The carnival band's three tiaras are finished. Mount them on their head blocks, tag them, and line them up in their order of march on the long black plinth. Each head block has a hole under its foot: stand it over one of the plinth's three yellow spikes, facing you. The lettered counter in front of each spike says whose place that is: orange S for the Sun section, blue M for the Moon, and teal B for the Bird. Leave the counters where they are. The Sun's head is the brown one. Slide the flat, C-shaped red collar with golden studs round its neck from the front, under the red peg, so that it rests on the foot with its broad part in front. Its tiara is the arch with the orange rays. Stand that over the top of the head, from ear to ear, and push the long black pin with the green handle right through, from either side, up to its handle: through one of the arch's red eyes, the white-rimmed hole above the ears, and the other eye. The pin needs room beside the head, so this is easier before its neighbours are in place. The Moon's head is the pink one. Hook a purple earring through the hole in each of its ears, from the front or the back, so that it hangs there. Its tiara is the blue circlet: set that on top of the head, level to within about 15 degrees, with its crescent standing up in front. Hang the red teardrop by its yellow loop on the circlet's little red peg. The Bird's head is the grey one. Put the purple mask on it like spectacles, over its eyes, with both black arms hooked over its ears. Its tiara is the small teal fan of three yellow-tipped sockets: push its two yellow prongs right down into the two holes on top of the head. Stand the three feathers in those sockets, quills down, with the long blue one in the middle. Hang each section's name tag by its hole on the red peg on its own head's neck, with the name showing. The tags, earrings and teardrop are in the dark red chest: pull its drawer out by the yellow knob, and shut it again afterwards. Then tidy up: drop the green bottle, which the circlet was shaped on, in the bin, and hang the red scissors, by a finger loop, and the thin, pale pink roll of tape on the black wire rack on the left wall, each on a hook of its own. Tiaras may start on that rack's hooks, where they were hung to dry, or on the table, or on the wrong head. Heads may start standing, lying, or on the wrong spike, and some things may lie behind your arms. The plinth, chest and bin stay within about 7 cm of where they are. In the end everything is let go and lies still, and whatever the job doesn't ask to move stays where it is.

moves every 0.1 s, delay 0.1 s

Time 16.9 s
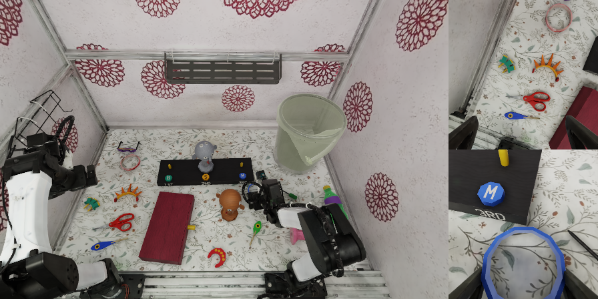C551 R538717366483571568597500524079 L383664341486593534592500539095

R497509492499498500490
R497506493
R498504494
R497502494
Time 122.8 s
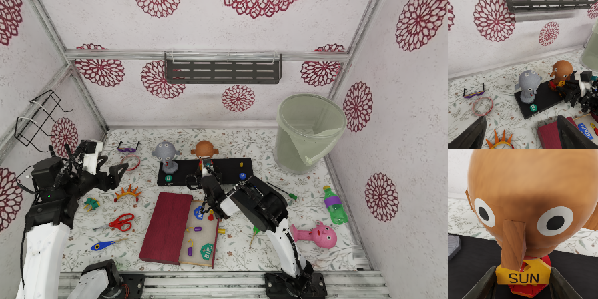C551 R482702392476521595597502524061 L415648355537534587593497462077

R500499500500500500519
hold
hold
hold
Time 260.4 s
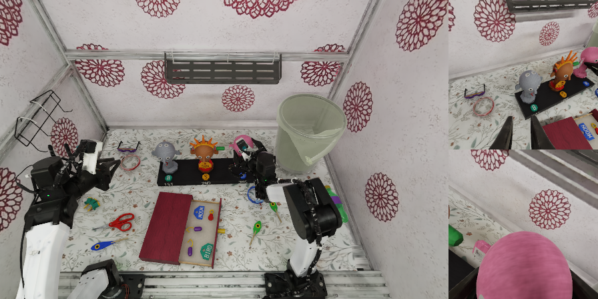C551 R522678401465513593583457537084 L414647355536534587593498462018

hold
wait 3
R500502500
R501503501501500500490
R501506500
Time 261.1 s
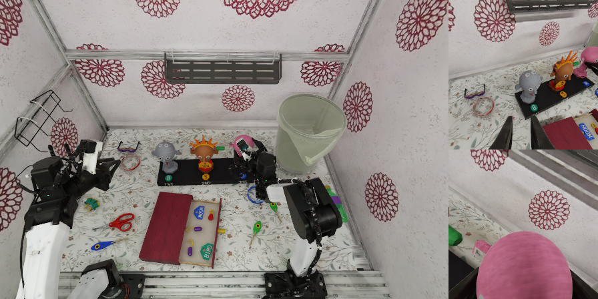C551 R522678401465512593582457536084 L414647355536534587593498462018

R500508500
R500509500501500501490
R500508501
R500505501
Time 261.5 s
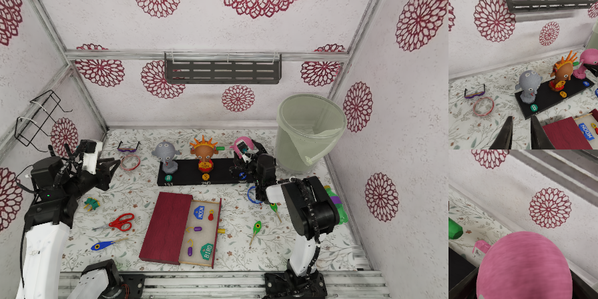C551 R522681401465512593582457536084 L414647355536534587593498462018

R500504500
R500506501
R501507501500500500490
R501508501
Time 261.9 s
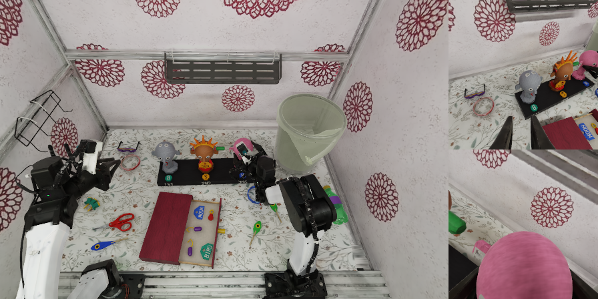C551 R522683401464511593582457537084 L414647355536534587593498462018

R501507501
R501504500
R501503500
hold
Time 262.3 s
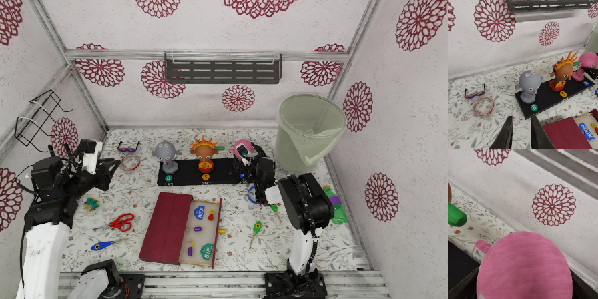C551 R522685401464511593582457537084 L414647355536534587593498462018

hold
hold
R501501501499501500514
R501501501499501500513
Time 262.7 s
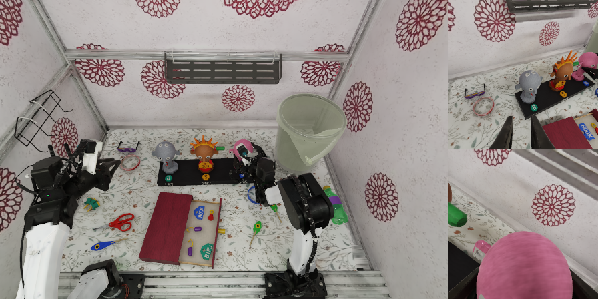C551 R522685401464511593582457537085 L414647355536534587593498462018

R501501501499501500510
R500505500497500499500
R500507500496500499500
R500508500496500499500
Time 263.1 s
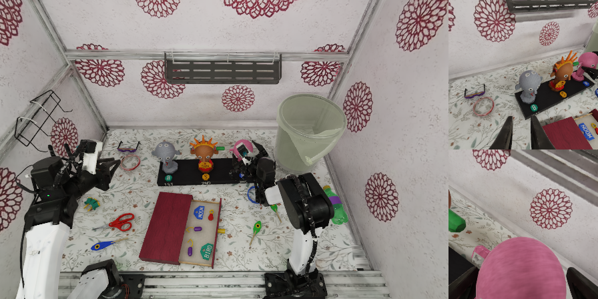C551 R522683401464508593583456536095 L414647355536534587593498462018

R500508500496500499500
R500506500497500499500
R500504500
hold
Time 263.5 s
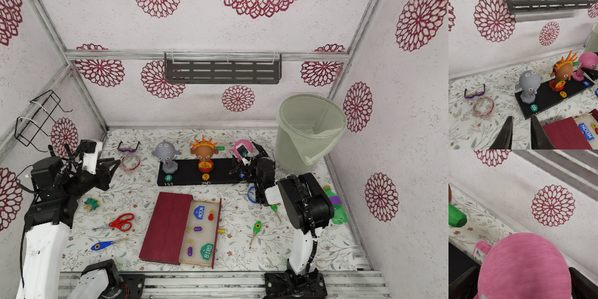C551 R522685401464511593582457537095 L414647355536534587593498462018

hold
R500498501
R500497501
R500497501
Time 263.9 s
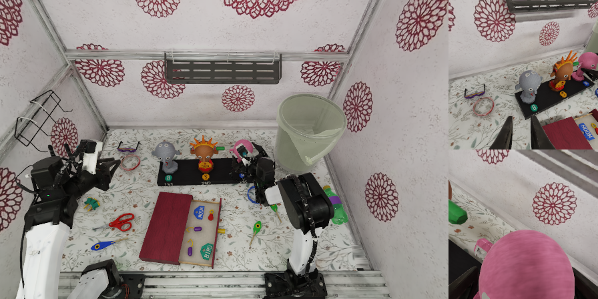C551 R522685401464512593582457537095 L414647355536534587593498462018

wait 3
R503498492
R505497485
R508500477499500500500
R509501473499500499500
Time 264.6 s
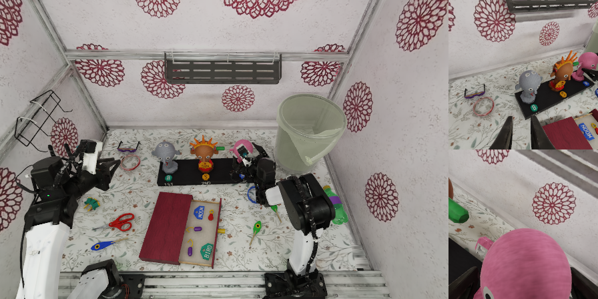C551 R523685398464513593582457538095 L414647355536534587593498462018

R507506466494498496500
R505511460490497493500
R503512466490497493500
R497517464486495490500
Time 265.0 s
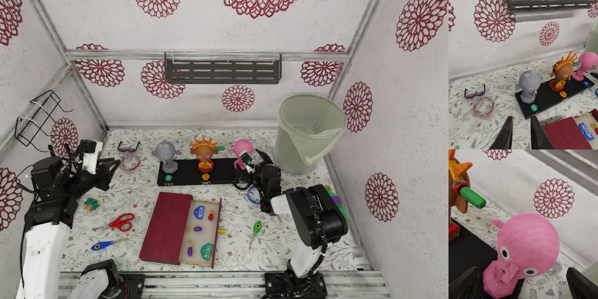C551 R526684388465518592580455539095 L414647355536534587593498462018

R492527460480494486500
R486529456477492484500
R481528457476491483500
R480532461474492482500
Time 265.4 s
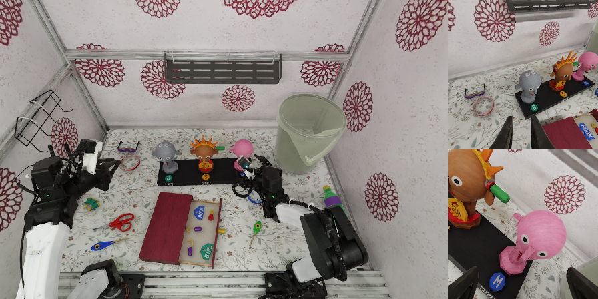C551 R522684378461533586572453551095 L414647355536534587593498462018

R479531466474493481500
R478527469476493481493
R478525469476493481493
R479525469476494480491
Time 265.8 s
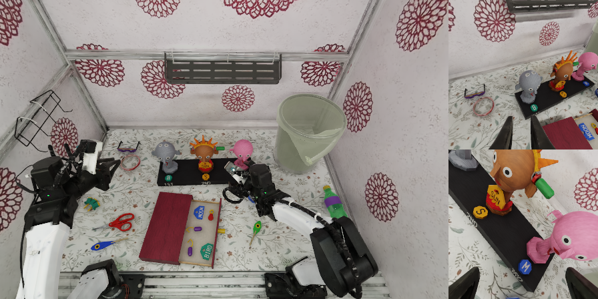C551 R512687370460555573559455567089 L414647355536534587593498462018

R478524470476494480495
R479528470476494479493
R480531469475494479495
R482530468475494479490
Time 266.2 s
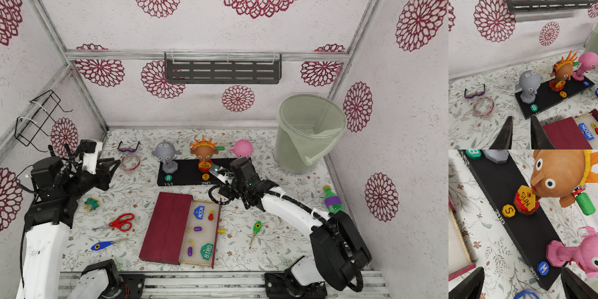C551 R501688365464572559546459579080 L414647355536534587593498462018

R482527467475494479492
R483526466475494479494
R483526465474494479500
R486528464474494479500
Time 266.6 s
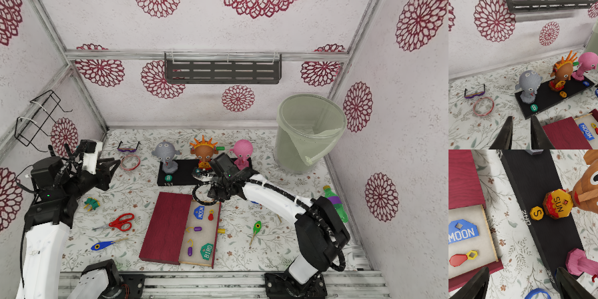C551 R491691359471587541533469589071 L414647355536534587593498462018

R488528462474494478500
R490530461474493478500
R492530461475493479500
R499526466479495483500
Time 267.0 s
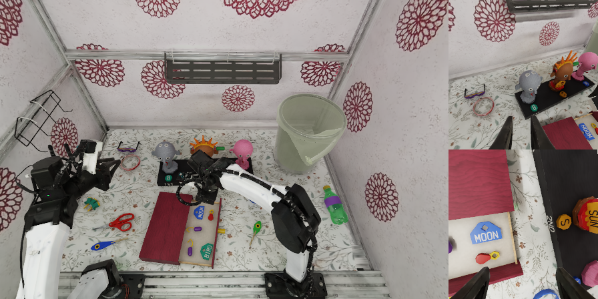C551 R481695354483596524522480596071 L414647355536534587593498462018

R504526468481496484500
R505524471483496485500
R501524474485496487500
R502524475486496488500
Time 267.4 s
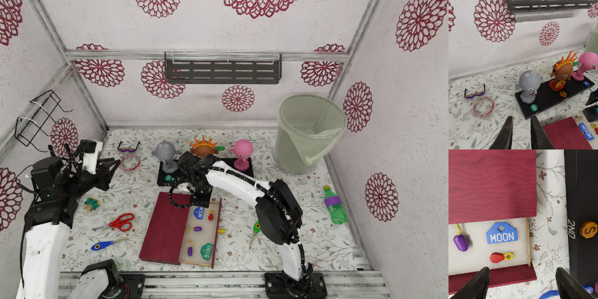C551 R478699351491599513517489598071 L414647355536534587593498462018

R505520477487497489500
R506518480489498490500
R505517483490498491500
R504519482490497492500
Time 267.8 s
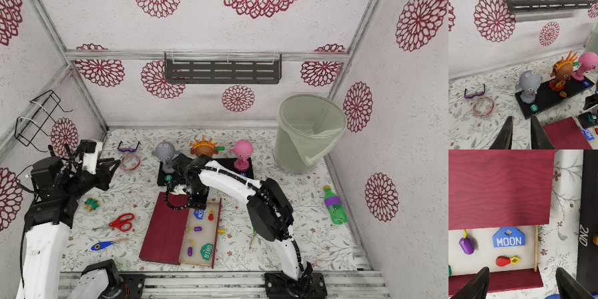C551 R477701349494599508515493599071 L414647355536534587593498462018

R503520483490497492500
R503520483491497492500
R505517483492497492500
R507514483492498493500
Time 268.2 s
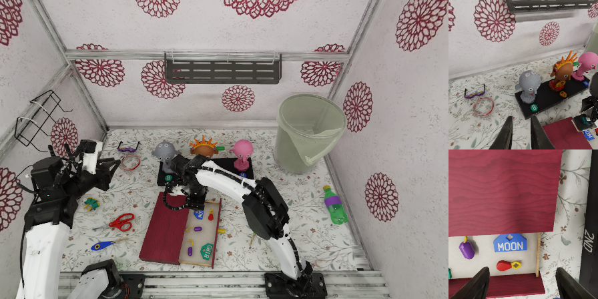C551 R475703349496600506514494599071 L414647355536534587593498462018

R508512483492498493500
R508512484493498493500
R508513485493498493500
R509514484493498493500
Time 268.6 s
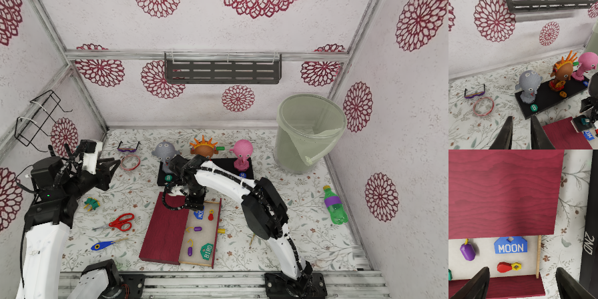C551 R475704349496600506514495599071 L414647355536534587593498462018

R508512486493498494500
R506507490495499496500
R505504494497499497500
R503502497
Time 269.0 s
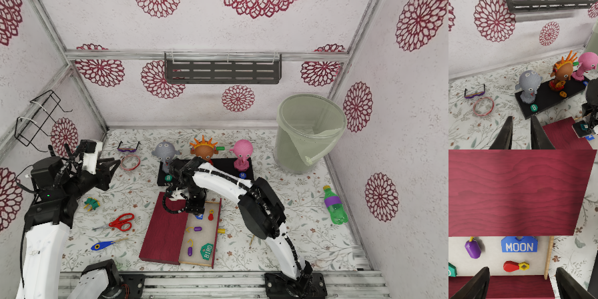C551 R477706345501600500512500599071 L414647355536534587593498462018

hold
hold
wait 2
R499511501501501501500
R498519501501501502500
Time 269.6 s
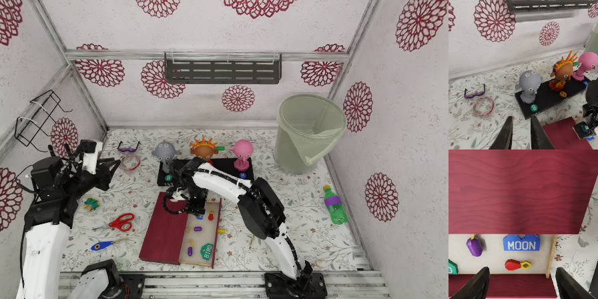C551 R477707345501600500512500599071 L414647355536534587593498462018

R497523502502501502500
R495520503502501503500
R493516504503501503500
R495514504502501503500
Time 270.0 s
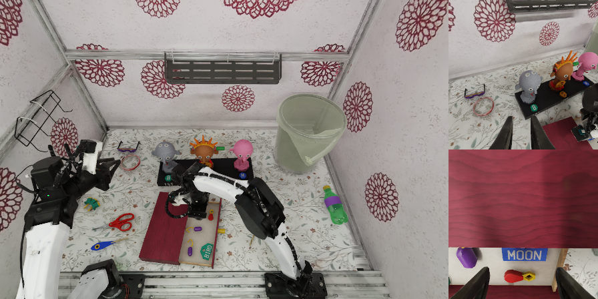C551 R478714344502600499512501599071 L414647355536534587593498462018

R496511503
R497510503
R498509503
R499510502501501501500
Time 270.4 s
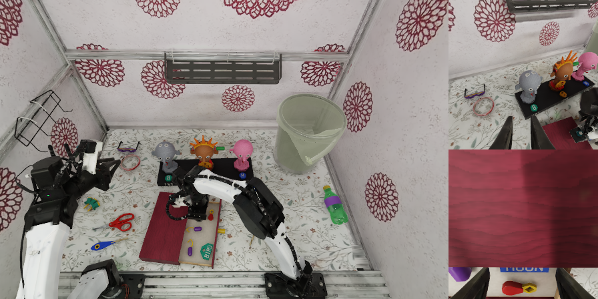C551 R478717344501600500511500599071 L414647355536534587593498462018

R499510501
R499507502
R498505502
R498502502
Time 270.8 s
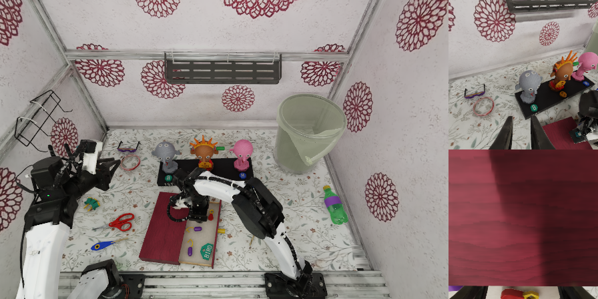C551 R478719344502600499511500599071 L414647355536534587593498462018

R498502502
R498502502
R499502502
R499502501
R499502501500501500474
R499502501500501500475
R500502501500501500486
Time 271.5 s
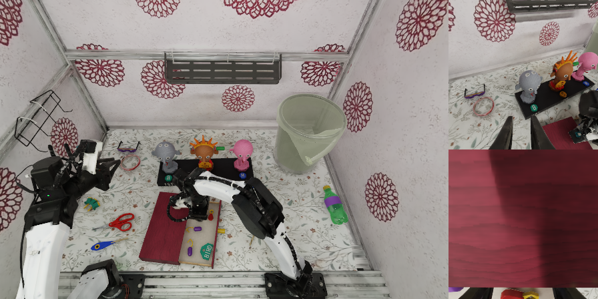C551 R478719344501600499512500599055 L414647355536534587593498462018

R500502501500501499492
R500502501500501499492
R500502501500501500492
R500502501
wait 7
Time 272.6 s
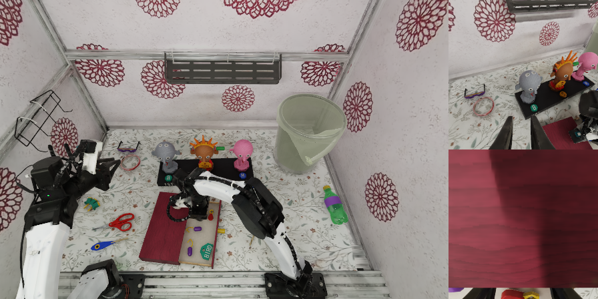C551 R478719344501600499512500599055 L414647355536534587593498462018

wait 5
R502487501
R503473501500500499490
R504459505503503502490
R504447509507506505490
R511444512511510509490
R515438517516513514490
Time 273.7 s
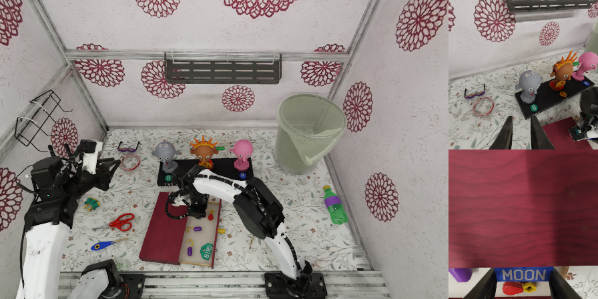C551 R477713345499600501517499599055 L414647355536534587593498462018

R518442521519515517490
R517450524520516518490
R514460527521516518490
R514465529521517518490
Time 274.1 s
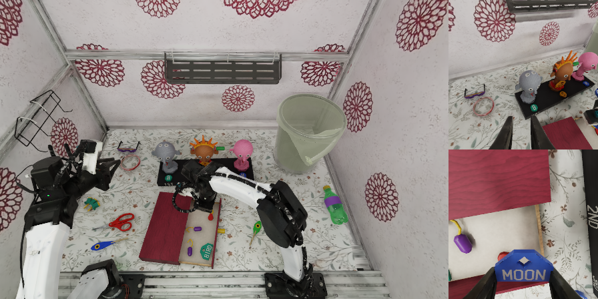C551 R485703348489598516532489594055 L414647355536534587593498462018

R514467530522517519490
R513465532524517520490
R513466533525517521490
R512466534526517521490
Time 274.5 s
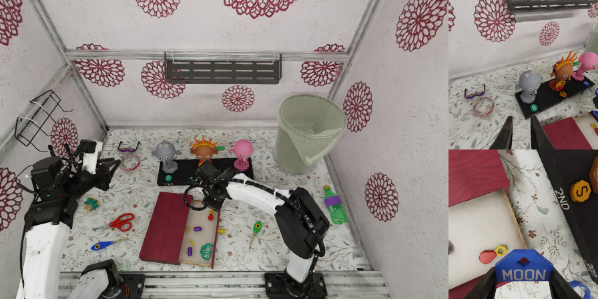C551 R492702353481593532549481585055 L414647355536534587593498462018

R512467536526517522490
R512466536526517522490
R513466537527517522490
R513464537528517522490
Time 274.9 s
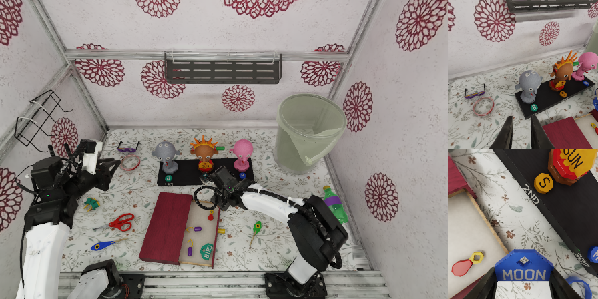C551 R500703358476584549565476572055 L414647355536534587593498462018

R513463537529518523490
R514462537529518523490
R514460538530518523490
R515458539530518523490
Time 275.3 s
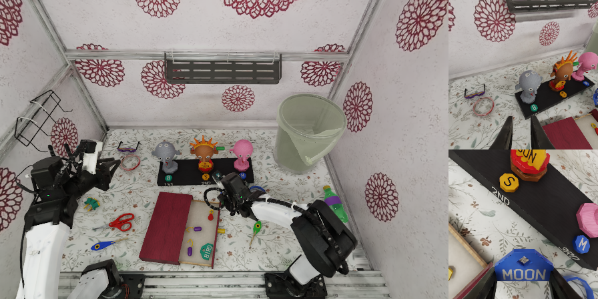C551 R507706363476572565579475557055 L414647355536534587593498462018

R515457539531518524490
R516458538531519524490
R516462538530519523490
R517464537530519522490
